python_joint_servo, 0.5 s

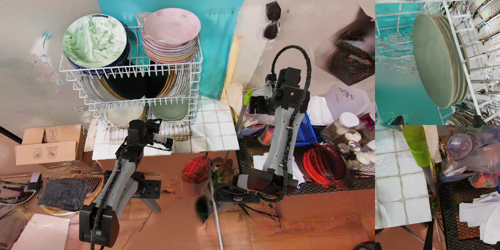R joints -14 76 98 -84 -5 -11, 271 -281 303, 46 -2 -89, -2 -100 1, 93. L joints -8 39 19 -9 15 99, 264 148 139, 80 -37 -47, -42 23 -88, 57. Camera -183 16 947, 49 0 -87, 4 -100 2
right.servo_j([-0.238, 1.333, 1.714, -1.473, -0.094, -0.198])
right.gripper.move(0.093)
left.servo_j([-0.147, 0.689, 0.335, -0.156, 0.254, 1.736])
left.gripper.move(0.057)

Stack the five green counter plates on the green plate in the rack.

left.servo_j([-0.145, 0.678, 0.321, -0.161, 0.266, 1.739])
left.gripper.move(0.058)
